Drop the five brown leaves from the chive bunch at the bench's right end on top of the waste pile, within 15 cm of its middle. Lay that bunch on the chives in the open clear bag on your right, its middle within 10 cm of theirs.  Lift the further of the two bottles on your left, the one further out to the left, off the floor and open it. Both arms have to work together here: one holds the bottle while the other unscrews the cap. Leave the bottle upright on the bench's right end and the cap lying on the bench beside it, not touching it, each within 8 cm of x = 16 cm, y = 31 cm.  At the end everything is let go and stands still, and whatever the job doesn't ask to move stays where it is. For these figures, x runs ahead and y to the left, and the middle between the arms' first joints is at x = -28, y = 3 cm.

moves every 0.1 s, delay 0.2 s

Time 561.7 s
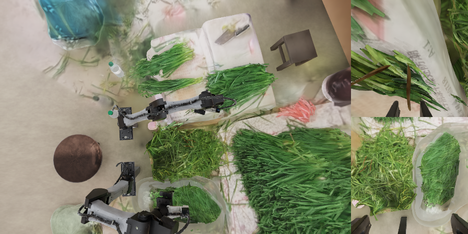C586 R497716163545589503507500400093 L536778283498600499474499403025

L500497501
L501496500
L501496500
L501496500
L501496500
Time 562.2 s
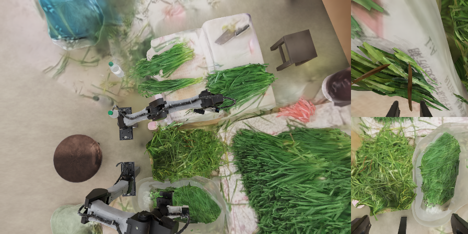C586 R497716163545589503507500400093 L535779284497600499474499404025

L501496500
L501496500
L501496500
L501496500
L501496500
L501496500
L501497500
L501497500
L501497500
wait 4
L501503499
L501506499
L500508499
L499511499
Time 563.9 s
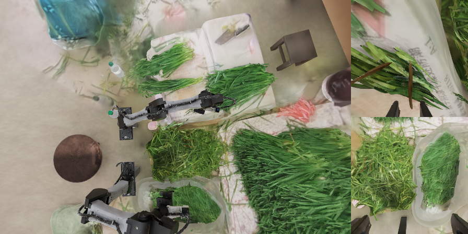C586 R497716163545589503507500400093 L536778284498600500474499404025

L498512499
L499511499
L499510499
L499512499
L499511499
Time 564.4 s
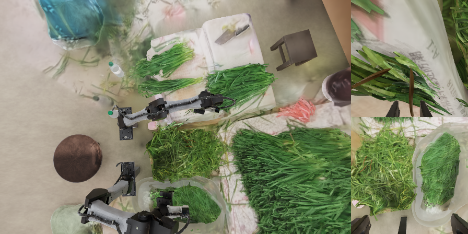C586 R497716163545589503507500400093 L536781284498600500474499404025

L499511499
L499512499
L499513499
L499515499
L499517499
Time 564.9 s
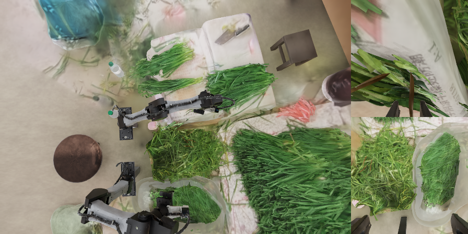C586 R497716163545589503507500400093 L536783284499600500474500404025

L499518499
L499520499
L500500500500500500500
L500500500
hold
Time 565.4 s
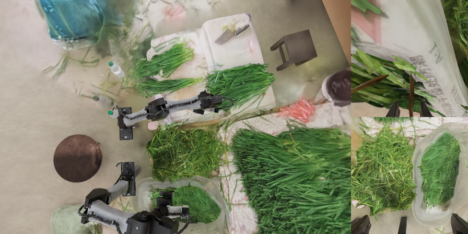C586 R497716163545589503507500400093 L536783284499600500474500404025

hold
L500504499500500500495
L500506499500500500495
L500506500500500500476
L499508500500500501478
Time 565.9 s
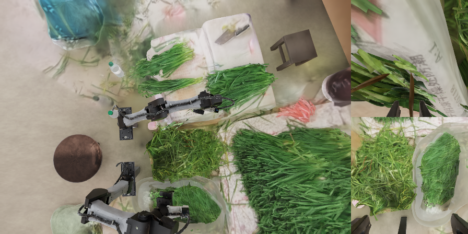C586 R497716163545589503507500400093 L536783284500600500474500404021

L498508499500500501493
L497508499
L497508499
L497508499
L498482499
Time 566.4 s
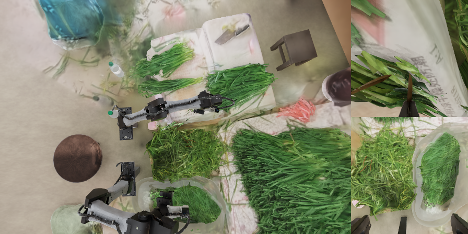C586 R497716163545589503507500400093 L536783284501600501474501404003

L498458499
L499459500
L495479499499500504497
L485507497498500509497
L486514497497500509497
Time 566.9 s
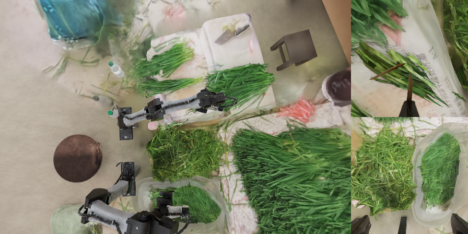C586 R497716163545589503507500400093 L540769285508600503474505404004

L492515498498500507497
L494514498498500506497
L496512498499500504497
L499506499
hold
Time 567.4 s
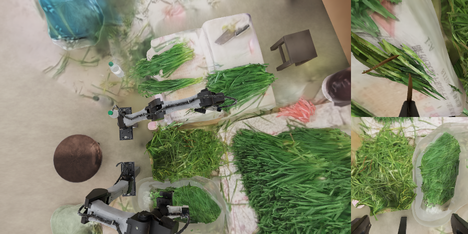C586 R497716163545589503507500400093 L536772284500600501474501404004

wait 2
L500497489500503499497
L499495478500505499497
L498493467501508499497
L501485459502510496497
L503478459503510494497
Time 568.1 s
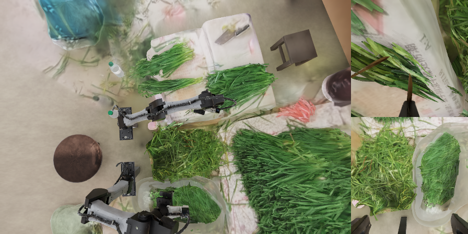C586 R497716163545589503507500400093 L534776279495600500470498404004

L503478462503510493497
L503481464503509494497
L501486465503509495497
L501489464502509495497
L500490463502508495497
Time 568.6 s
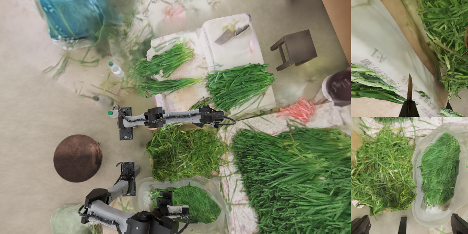C586 R497716163545589503507500400093 L534774262496600502456500410004

L501492464502508495497
L502495465502508494497
L502500467502507494497
L502504468502507494497
L504507471502506494497
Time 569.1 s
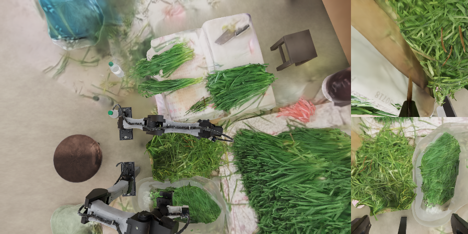C586 R497716163545589503507500400093 L532778246496600504444502417004

L505510472502506494497
L505516474501505494497
L505522476501505495497
L504526477501505496497
L505529477501505497497
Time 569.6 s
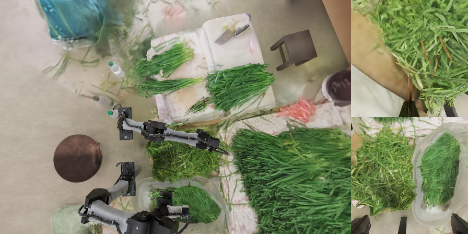C586 R497716163545589503507500400093 L531785234499600506436504423004

L504535476502505498497
L502538477502505499497
L501537477502504499497
L501534478502504498497
L502523486501502498519
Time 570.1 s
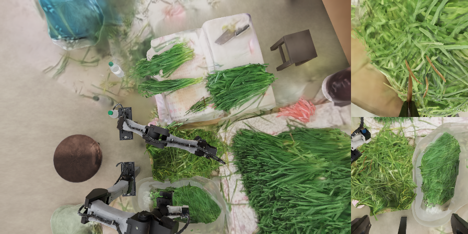C586 R497716163545589503507500400093 L531797225500600507430505429004

L502513493501501498519
L503505500501499498514
L502503501
L501503502
L500504502
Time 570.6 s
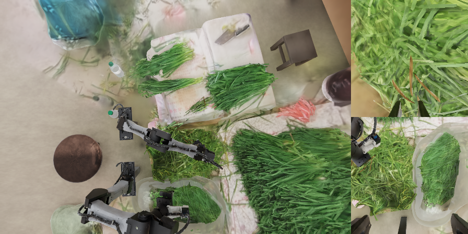C586 R497716163545589503507500400093 L531802220502600507428507431021

L501494509501501500500
L502484516501503500500
L504473523502505500500
L506463528502507499500
L508452529502508498500
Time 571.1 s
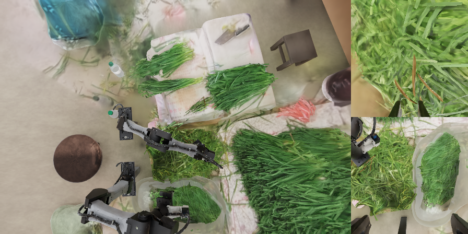C586 R497716163545589503507500400093 L531802223501600509428507431021

L510444526501509497500
L512441525501510496500
L510442525501510497500
L507446528502510498500
L505449530502510498500
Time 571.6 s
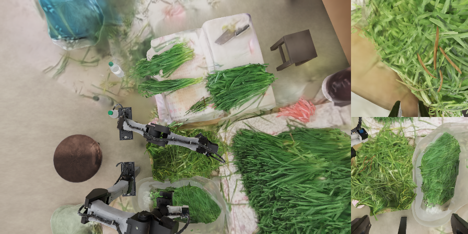C586 R497716163545589503507500400093 L534791234502599511423509437021

L504452533503511498500
L505453534503512498500
L507456536503513498500
L507459538503513498500
L506465540503514498500
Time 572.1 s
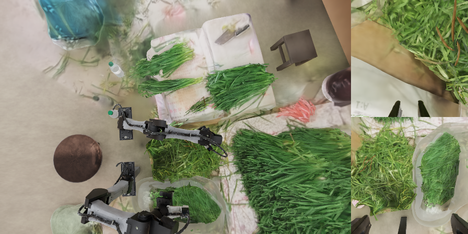C586 R497716163545589503507500400093 L537780247503599515417510445021

L506470541503514499500
L507474541504514499500
L509477540504515498500
L507484540504515499500
L506490540504515500500
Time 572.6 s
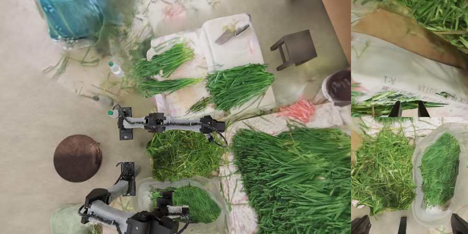C586 R497716163545589503507500400093 L540773263505598519411513456021

L509490541504515500500
L512491541504515499500
L511495541504515500500
L508499540504514502500
L506499528503512502500
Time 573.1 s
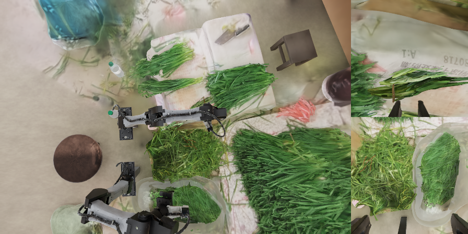C586 R497716163545589503507500400093 L542771280508597522406514470021

L506500524503511502500
L505500520502510502500
L505500520502509501500
L503501518502507501500
L500503514501506501500
